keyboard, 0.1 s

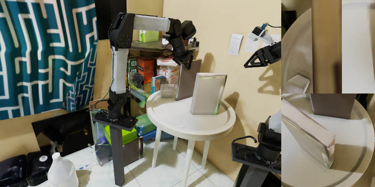R 450 204 653, -47 68 57, 78 2 62, 61. L 244 288 859, 43 87 25, 49 1 -87, 46. Camera 987, 0 47 88, 100 -1 0

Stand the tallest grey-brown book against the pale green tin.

R> x1 L> a2 s1 i2 l3
